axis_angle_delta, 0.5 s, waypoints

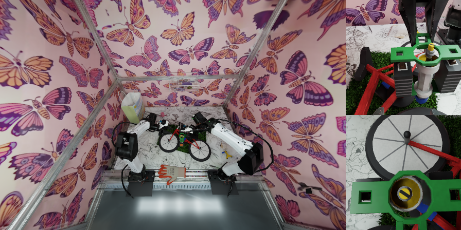R 239 -46 199, 4 58 -82, 100 -9 -1, 24. L 285 79 199, -14 -96 -25, -99 15 0, 41. Camera -116 49 883, 64 1 -77, 0 -100 -2

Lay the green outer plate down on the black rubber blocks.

right position: -0.5 0.5 0.5; rotation: 0.79 -0.24 0.56 2.7; gripper: 0.0
left position: 0.0 0.0 0.0; rotation: -0.93 0.33 -0.15 0.1; gripper: 4.0
